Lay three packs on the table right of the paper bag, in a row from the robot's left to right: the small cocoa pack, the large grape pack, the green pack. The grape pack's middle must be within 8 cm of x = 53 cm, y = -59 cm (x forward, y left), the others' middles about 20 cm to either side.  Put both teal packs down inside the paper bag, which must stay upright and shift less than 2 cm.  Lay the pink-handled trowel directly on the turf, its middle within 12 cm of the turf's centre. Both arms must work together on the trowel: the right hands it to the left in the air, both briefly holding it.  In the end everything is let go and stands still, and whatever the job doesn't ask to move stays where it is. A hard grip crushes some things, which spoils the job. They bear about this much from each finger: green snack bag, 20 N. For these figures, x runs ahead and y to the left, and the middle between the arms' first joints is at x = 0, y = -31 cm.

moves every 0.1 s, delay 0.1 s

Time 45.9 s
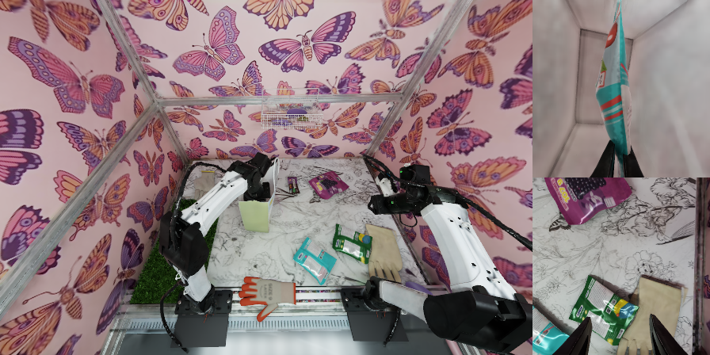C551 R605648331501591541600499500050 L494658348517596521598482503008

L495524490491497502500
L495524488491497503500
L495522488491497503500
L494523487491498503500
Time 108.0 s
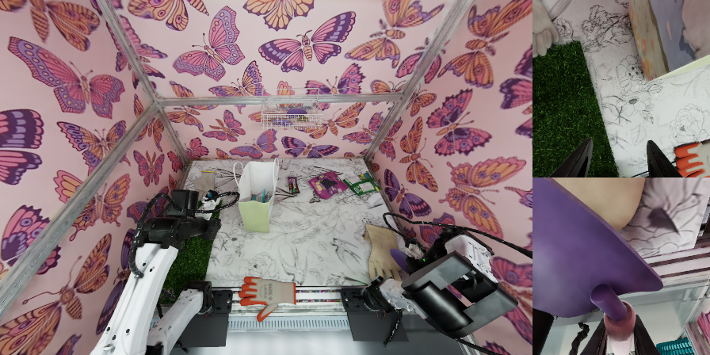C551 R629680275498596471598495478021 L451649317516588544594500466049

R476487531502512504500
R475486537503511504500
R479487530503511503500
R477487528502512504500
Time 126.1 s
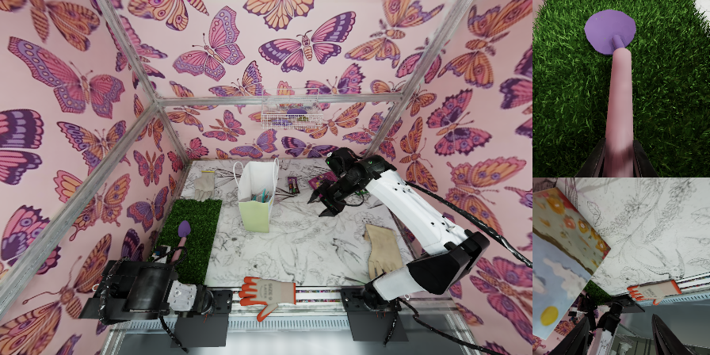C551 R542640325454589497566532432055 L402694297509568572599504485024

L509501503503500496490
L509500503503500496490
L509500503503500496490
L509500502503500496490
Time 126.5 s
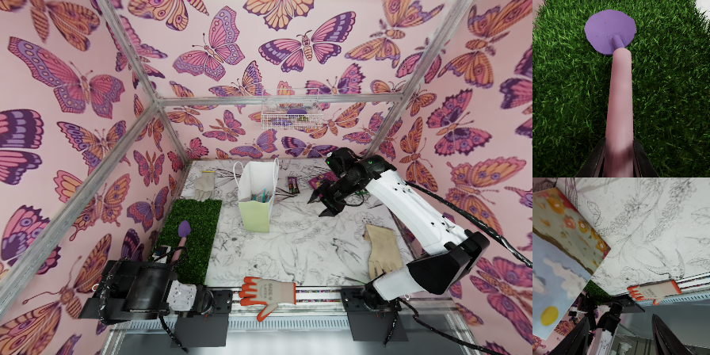C551 R542640325454589497566532432055 L402694297509568573599503485024

L509500502503500496490
L509500502503500496490
L509500502503500496490
L509500502503500496490
L509500502502500497490
L509500502502500497490
L509500502502500497490
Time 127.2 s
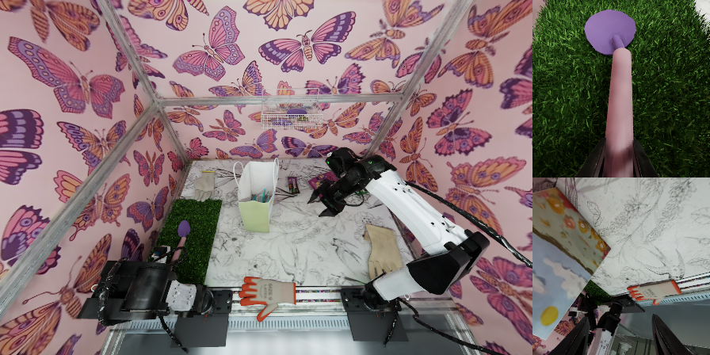C551 R542640325454589497566532432055 L402694297509567573599503485024

L513499502502500494527
L518498503503500492527
L522487502502500489519
L525475502502500486500
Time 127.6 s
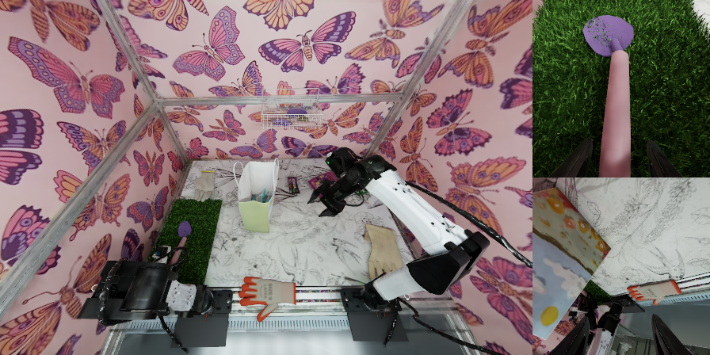C551 R542640325454589497566532432055 L404694297511567573599500485050

L522459502502500488500
L516448501502500491500
L502442502502500499500
L493442502502500504500
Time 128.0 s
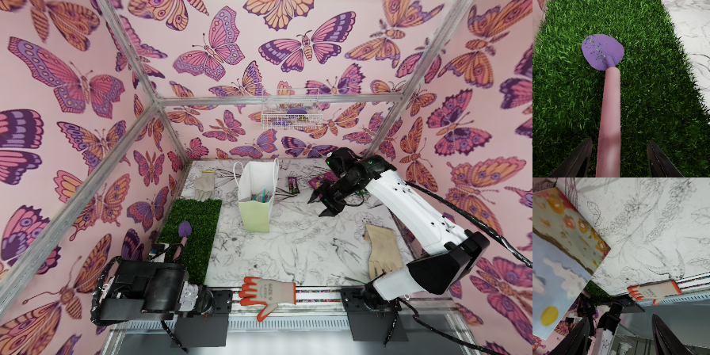C551 R542640325454589497566532432055 L405682297512567573599498485050

L496459502
L504477503
L511491503502500495500
L510494503502500495500
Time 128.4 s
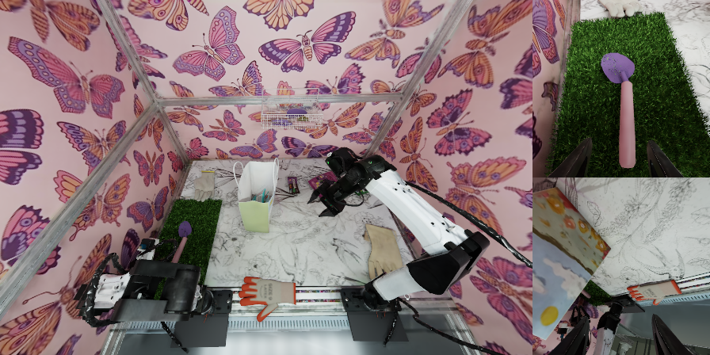C551 R542640325454589497566532432055 L401674297508567573599504486050

L508494503502500496500
L508494503502500497500
L507494503502500497500
L507494503
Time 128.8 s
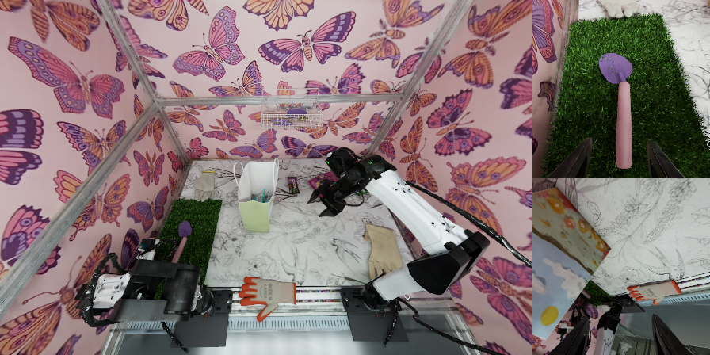C551 R542640325454589497566532432055 L402674297509567573599502486050

L507494503
L507494503
L507494503
L507494503
L506494502
L504495502
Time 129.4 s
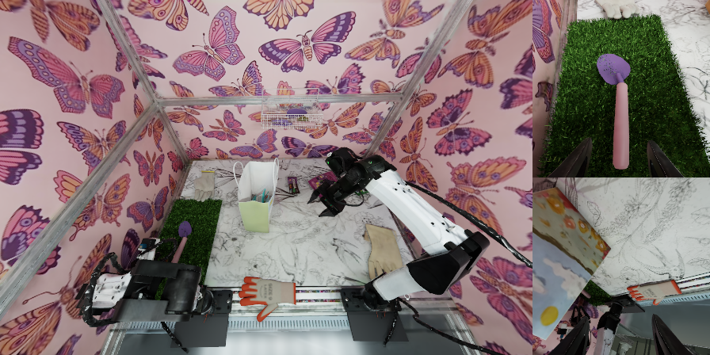C551 R542640325454589497566532432055 L403673297510567573599501486050

L502496502
L500497502
L499497502
L499497502
